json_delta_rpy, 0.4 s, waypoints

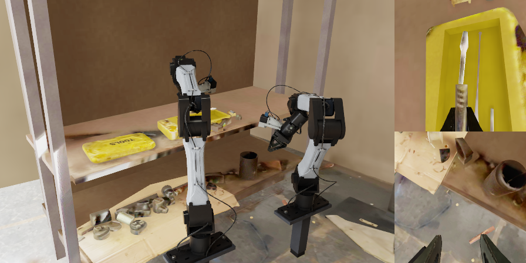R 223 -254 355, 47 32 -83, 60 -80 3, 44. L 401 -7 503, 31 -54 -78, -94 -5 -34, 13. Camera -717 660 932, 80 -48 -37, -51 -86 0

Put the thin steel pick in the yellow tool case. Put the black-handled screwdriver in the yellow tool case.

{"right": {"position": {"x": -10.9, "y": -58.4, "z": -116.8}, "rotation": {"roll": 5.3, "pitch": 5.7, "yaw": -22.2}, "grip": 0.55}, "left": {"position": {"x": -2.1, "y": -5.4, "z": -9.2}, "rotation": {"roll": -0.6, "pitch": 1.3, "yaw": -2.2}, "grip": 0.09}}
